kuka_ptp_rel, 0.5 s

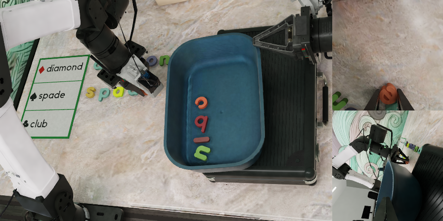R joints 15 115 42 65 -75 68, 320 -48 132, -1 100 -4, 24 -3 -97, 0. L joints -9 110 68 -54 13 115, 299 220 19, -14 -20 -97, -84 55 1, 24. Camera -121 -205 779, 40 40 -83, 17 -92 -36

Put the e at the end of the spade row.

L: PTP_REL {A1 -0.07, A2 0.13, A3 0.09, A4 0.02, A5 -0.04, A6 -0.16}
L: GRIP(19.4)
